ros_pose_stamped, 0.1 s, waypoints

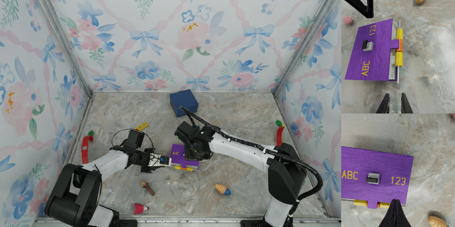R 269 -33 93, 25 0 -97, -1 -100 0, 0. L 245 107 62, 11 -73 -68, -95 13 -29, 17. Camera -119 70 881, 62 0 -78, 0 -100 0
right_pose: {position: {x: 0.2689, y: -0.0326, z: 0.0935}, orientation: {x: 0.992, y: -0.005, z: 0.125, w: 0.000}}
right_gripper: {position: 0.0000}
left_pose: {position: {x: 0.2454, y: 0.1075, z: 0.0625}, orientation: {x: 0.559, y: -0.726, z: 0.351, w: 0.194}}
left_gripper: {position: 0.0170}

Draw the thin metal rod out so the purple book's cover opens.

right_pose: {position: {x: 0.2696, y: -0.0318, z: 0.0896}, orientation: {x: 0.992, y: -0.004, z: 0.125, w: -0.001}}
left_pose: {position: {x: 0.2448, y: 0.1043, z: 0.0595}, orientation: {x: 0.560, y: -0.725, z: 0.352, w: 0.193}}
left_gripper: {position: 0.0120}
